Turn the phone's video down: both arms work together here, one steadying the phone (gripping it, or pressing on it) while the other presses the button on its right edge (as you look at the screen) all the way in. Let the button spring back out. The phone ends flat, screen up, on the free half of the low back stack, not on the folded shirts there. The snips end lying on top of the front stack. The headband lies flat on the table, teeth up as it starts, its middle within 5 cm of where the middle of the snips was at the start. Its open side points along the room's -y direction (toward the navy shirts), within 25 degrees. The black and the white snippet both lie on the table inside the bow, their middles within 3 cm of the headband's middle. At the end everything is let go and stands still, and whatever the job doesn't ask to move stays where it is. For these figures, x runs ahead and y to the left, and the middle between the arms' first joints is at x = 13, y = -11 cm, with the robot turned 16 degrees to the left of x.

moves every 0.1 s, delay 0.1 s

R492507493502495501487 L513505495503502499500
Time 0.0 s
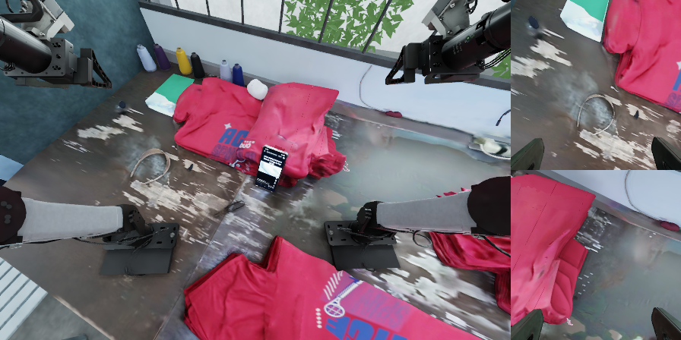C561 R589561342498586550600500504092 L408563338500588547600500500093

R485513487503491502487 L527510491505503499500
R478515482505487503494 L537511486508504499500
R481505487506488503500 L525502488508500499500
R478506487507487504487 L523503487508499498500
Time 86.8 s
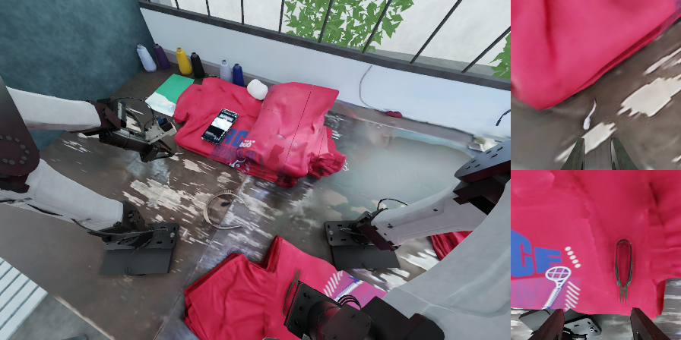C561 R529606230507600497412508548057 L426632341549583525550497413024

L499495505
L501497502
L501498502
L501499502
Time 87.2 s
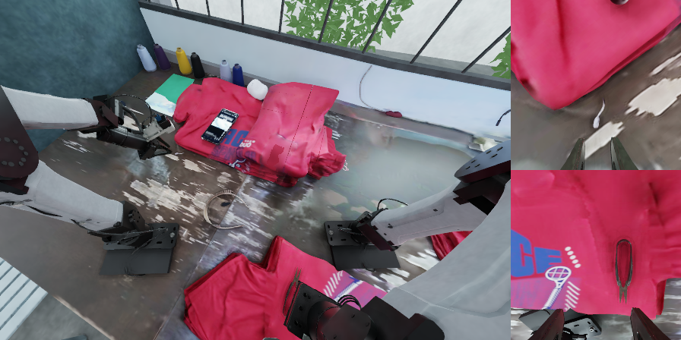C561 R529606230507600497412508548057 L425630342549583528549500413024

hold
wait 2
L502499499497505505500
L503498498494510510500
L502501498492513516500
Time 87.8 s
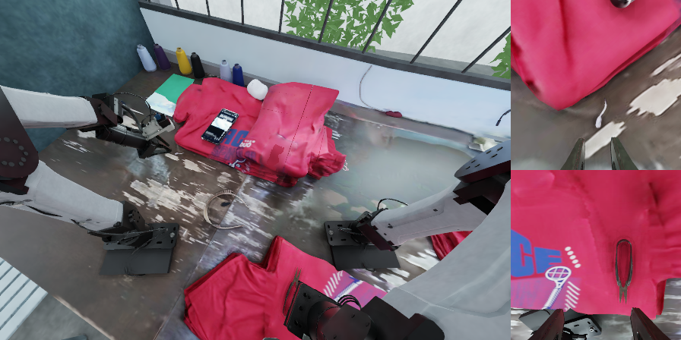C561 R529606230507600497412508548057 L425629343548584527548500412024

L501508496491515519500
L498515494490515521500
L495518493490515522500
L494517493490516524500
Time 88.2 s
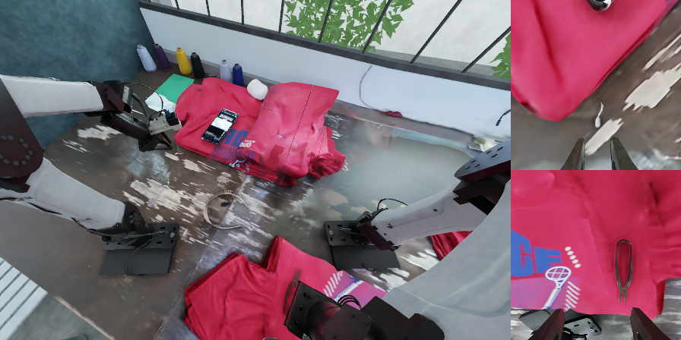C561 R529606230507600497412508548057 L427627343537592515534502406024

L493516494491516524500
L492514495493511518500
L491513494495506512500
L492511493495503508500
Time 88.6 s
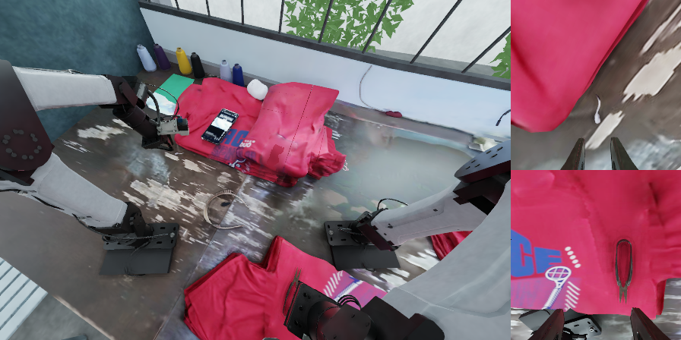C561 R529606230507600497412508548057 L427629343522597508520503402024

L496511493495502505500
L498510494495502504500
L499510494495501504500
L499508495496501503500
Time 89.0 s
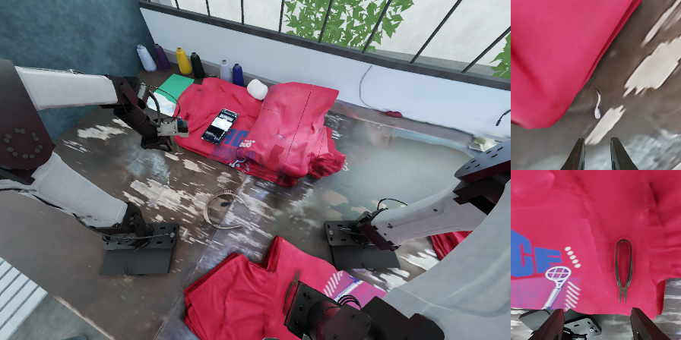C561 R529606230507600497412508548057 L426630343518598506518502402024

L499505497
L499503498
L500502498
L500501498
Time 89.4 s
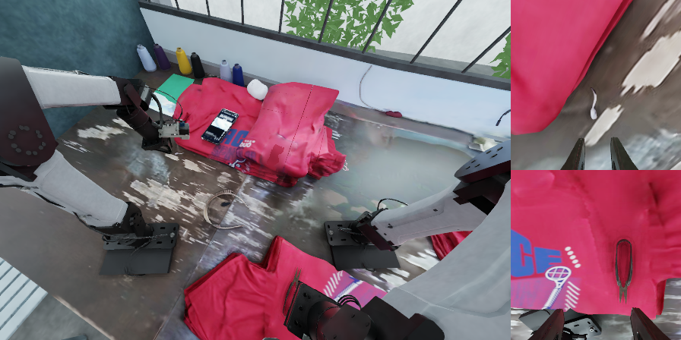C561 R529606230507600497412508548057 L425632342516599504518501402024

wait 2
L503508500
L505515502
L506519501
L506520498
L504517496
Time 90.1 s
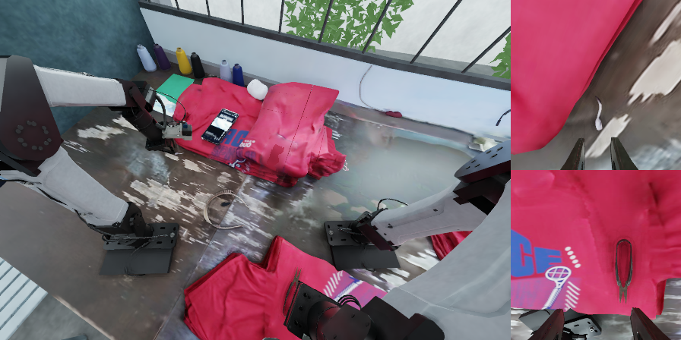C561 R529606230507600497412508548057 L427635344516599504516501401024

L503515497498498499500
L501511497
L501509496
L501506495
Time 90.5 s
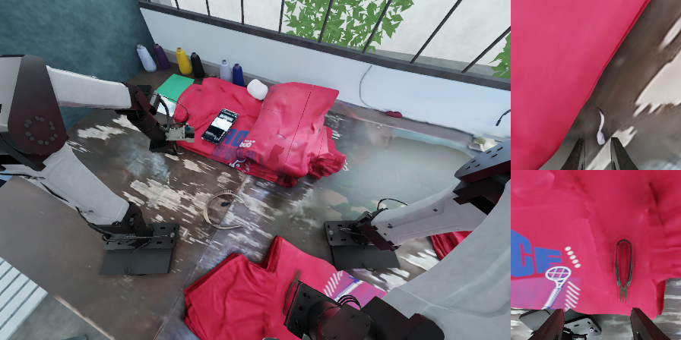C561 R529606230507600497412508548057 L427638344516599503516501401024

L501506495
L501506495
L501505495
L501504495
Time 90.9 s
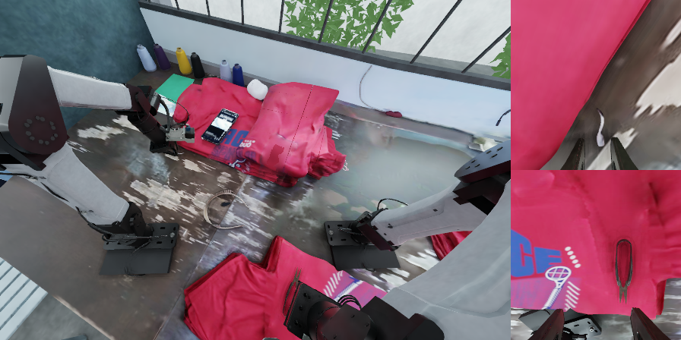C561 R529606230507600497412508548057 L427639344516599503516500401024

L501502497
L501501499500499500483
L501500500500500500483
L501500499500500500494
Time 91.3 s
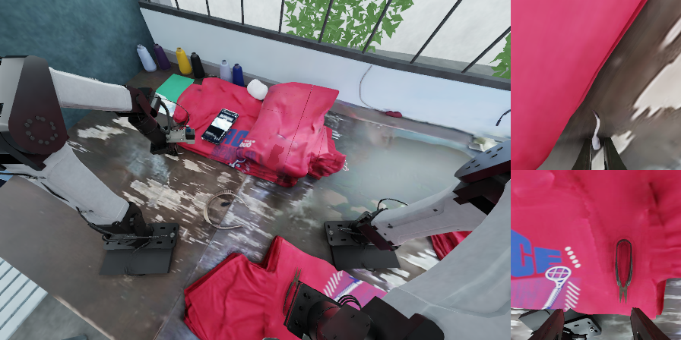C561 R529606230507600497412508548057 L427639343516599503518500402009

hold
hold
hold
L501500499500500500507
hold
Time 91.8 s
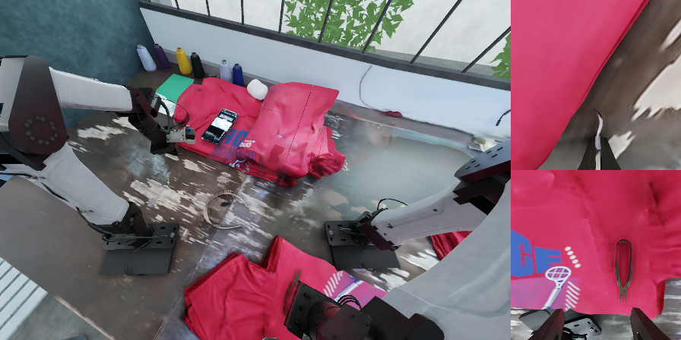C561 R529606230507600497412508548057 L427639343516599503518500402006

L499492497
L498485494
L496471490
L493457490
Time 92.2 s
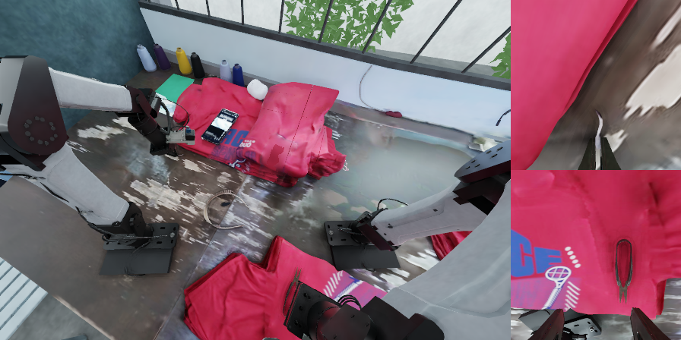C561 R529606230507600497412508548057 L428639341516599499518496402006

L493462500506501500500
L495474509507501500500
L495484513506501500500
L495486513505500500500
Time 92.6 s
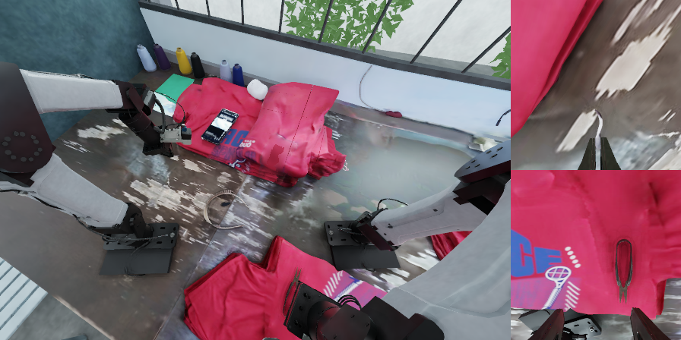C561 R529606230507600497412508548057 L428632336516599498517495402006

L495486513506500500500
L495486513506500500500
L495488511505500500500
L497490508504500500500
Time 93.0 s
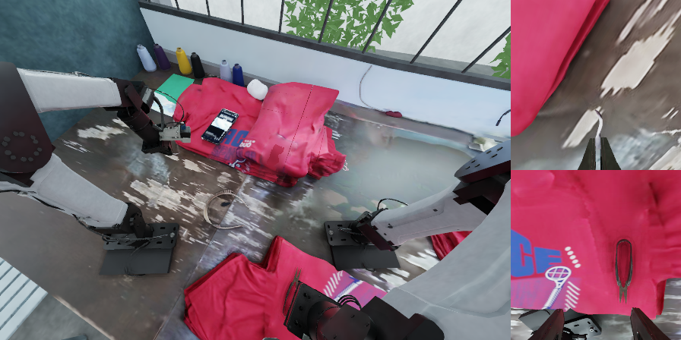C561 R529606230507600497412508548057 L427630338516599500517497402006

L498494504
L499498501
hold
hold
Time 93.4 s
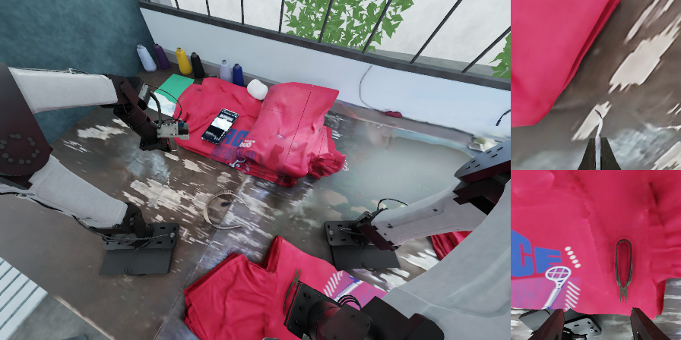C561 R529606230507600497412508548057 L426629339516599503517500401006

hold
L507491493
L513482486
L522481479
L529487474
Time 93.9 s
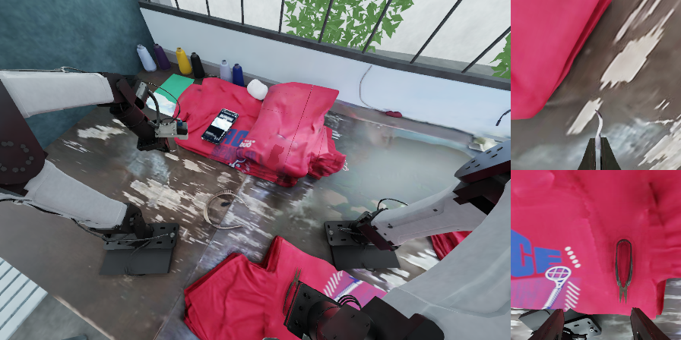C561 R529606230507600497412508548057 L427624337516599503517501401006

L532496466
L522505469495497500500
L521508469494496500500
L524510465494496501500
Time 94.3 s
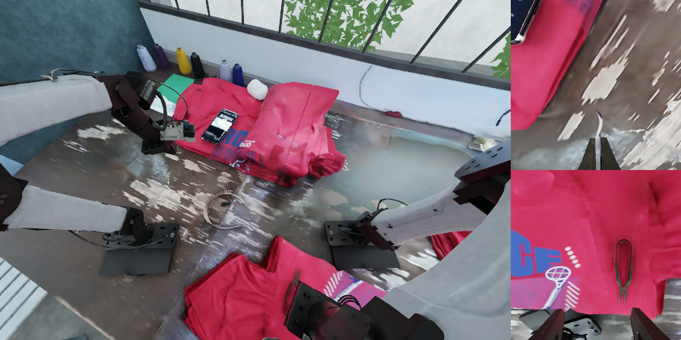C561 R529606230507600497412508548057 L436619330517598507515504401006

L529510459495497501500
L521509468496496501500
L520511471496495502500
L524513469495495503500
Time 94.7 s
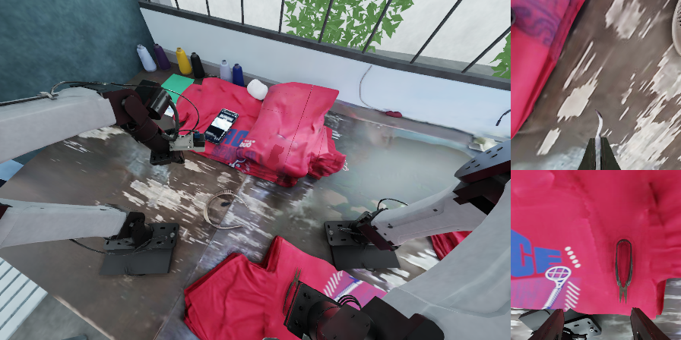C561 R529606230507600497412508548057 L445619321519598506514503401006

L529514467495495503500
L520513476497494503500
L518514476497493504500
L519516472498494504500
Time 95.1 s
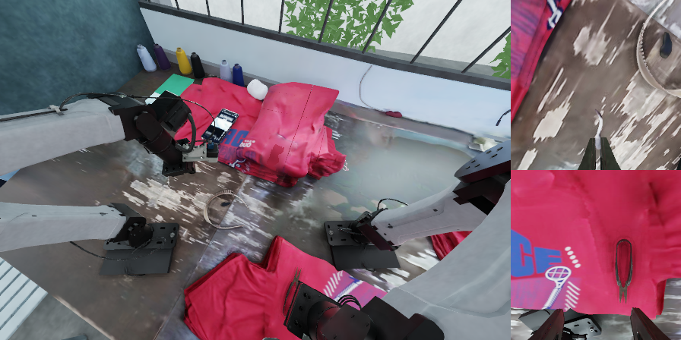C561 R529606230507600497412508548057 L455620313519598503513501401006

L523517468498494504500
L515515475498493504500
L512517475499493504500
L513519471499493505500
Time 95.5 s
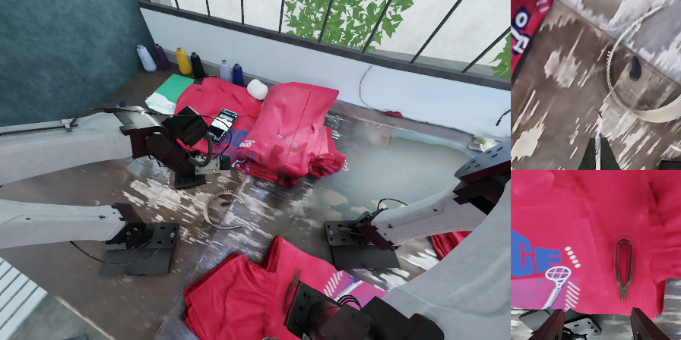C561 R529606230507600497412508548057 L464622304520598502512500401006

L515521465499494505500
L516524466500493505500
L514527468500493505500
L507531475499492506500
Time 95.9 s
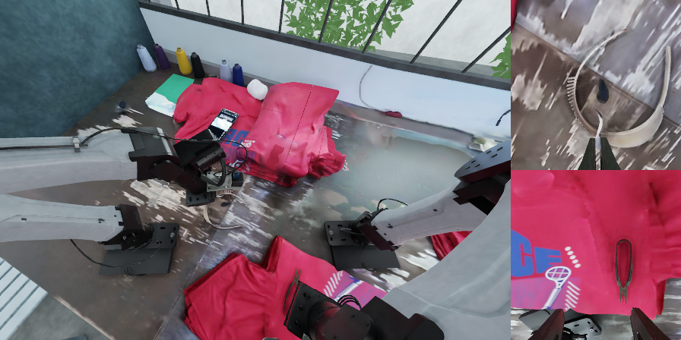C561 R529606230507600497412508548057 L473624293521598503511500401006

L500535481499492507500
L493535488500493507500
L490533493500495507500
L488530497500496507500
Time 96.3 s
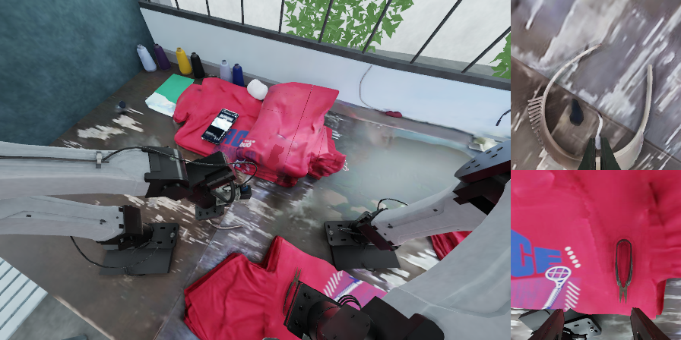C561 R529606230507600497412508548057 L477631288522598502514498401006

L489527498501497507500
L488522497501498507500
L488518497501498507500
L489516497501499506500
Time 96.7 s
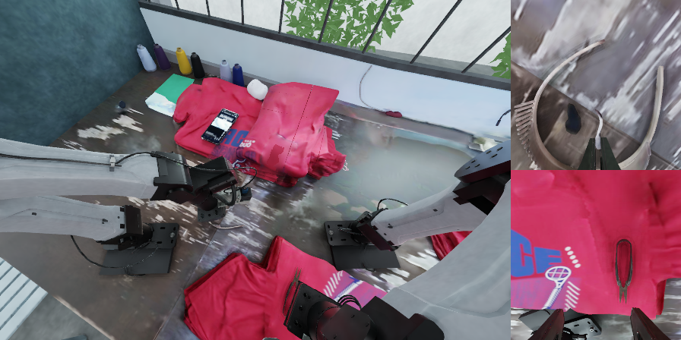C561 R529606230507600498412508548057 L477634288521598502516498401006

L489515498501499506500
L489515498501499506500
L489515497501499506500
L491512498501499505514
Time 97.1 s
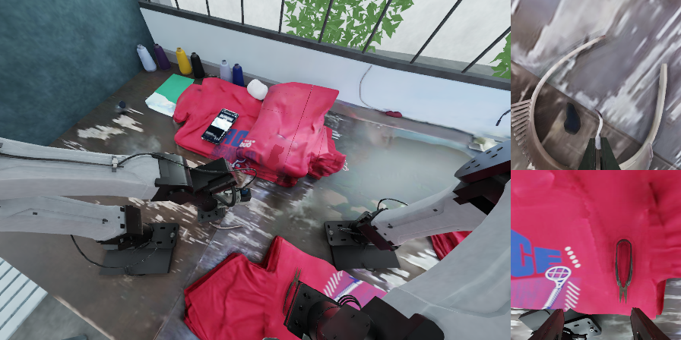C561 R529606230507600498412508548057 L476636287519598502517499401006

L495506500501499503509
L498502501
hold
L500492500
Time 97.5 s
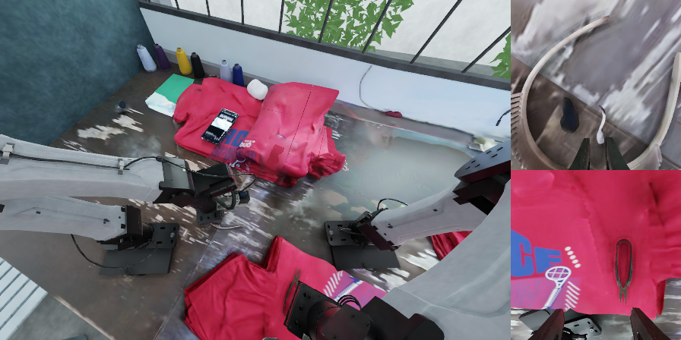C561 R529606230507600498412508548057 L474638287516599503518500402015

L500484499
L502463500500500499523
L510443503501500496523
L519428506503500491533
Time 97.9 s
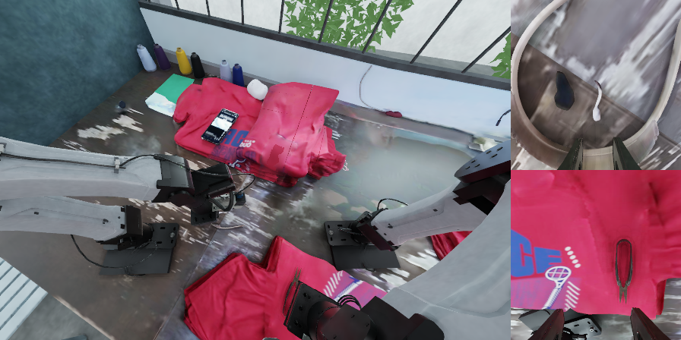C561 R529606230507600498412508548057 L470634285508600500518499402032

L517427506503500491523
L513449504502500493511
L511470504502500493500
L507485502501500496500
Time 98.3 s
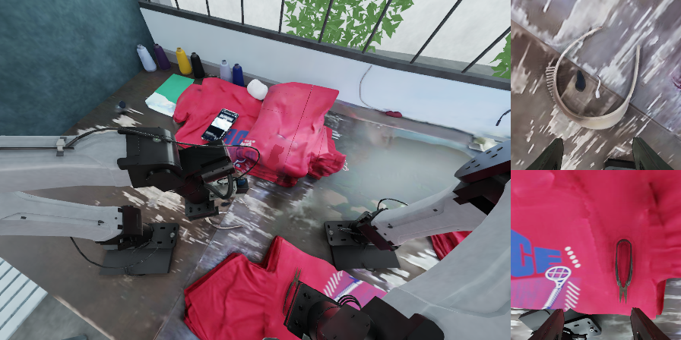C561 R529606230507600498412508548057 L473617287512599502518500402060

L505487501501501496500
L505487501501501496500
L505487501501501496500
L505489501501501496500
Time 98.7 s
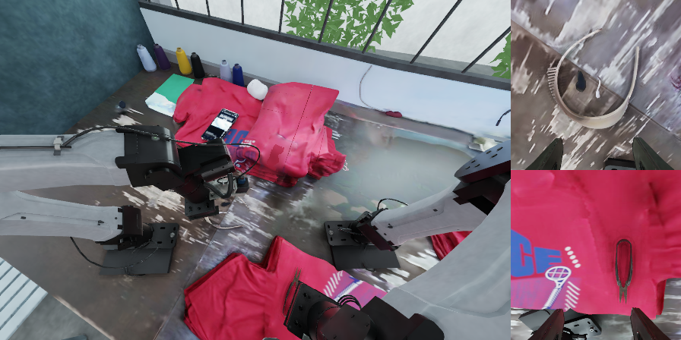C561 R529606230507600498412508548057 L473616287513599502518500402060

L504492501
L501496500
hold
hold
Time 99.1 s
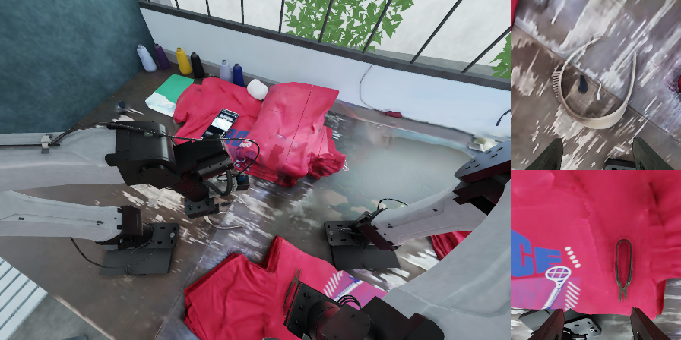C561 R529606230507600498412508548057 L474614287515599503518500402060

hold
hold
hold
hold
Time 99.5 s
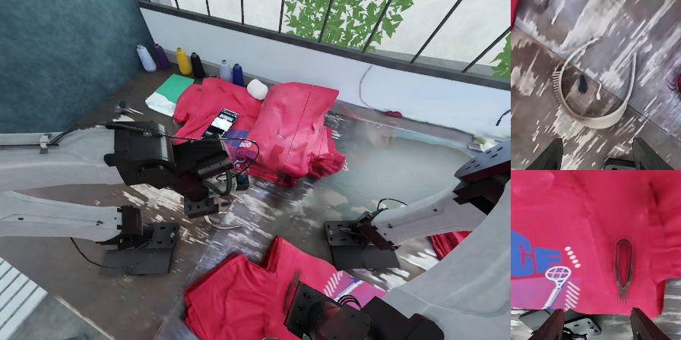C561 R529606230507600498412508548057 L474614287515599503518500402060

hold
hold
hold
hold
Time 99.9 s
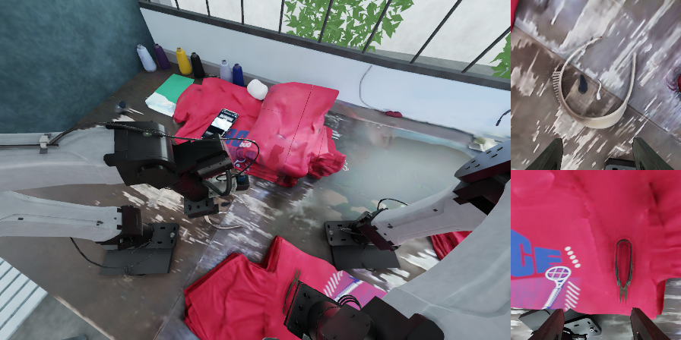C561 R529606230507600498412508548057 L474614287516599503517501401060

hold
hold
hold
hold
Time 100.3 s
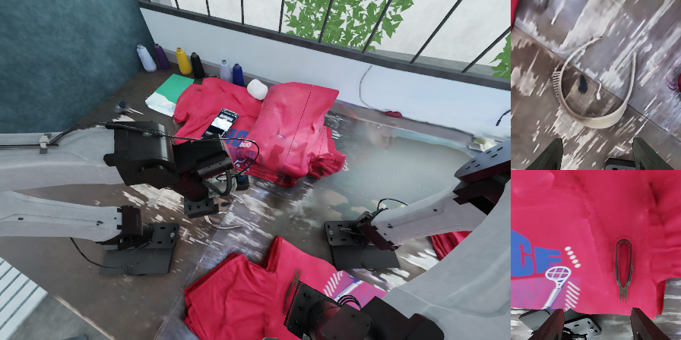C561 R529606230507600498412508548057 L474614287516599503517501401060

done
